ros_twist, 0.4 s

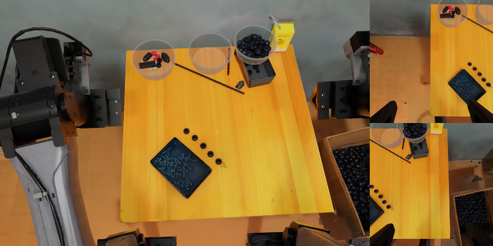R 274 -248 320, 50 0 -87, 0 -100 0, 92. L 276 245 318, 48 1 -87, 2 -100 -1, 91. Camera 8 59 834, 40 0 -92, -4 -100 -2

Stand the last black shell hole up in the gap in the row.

finished: true
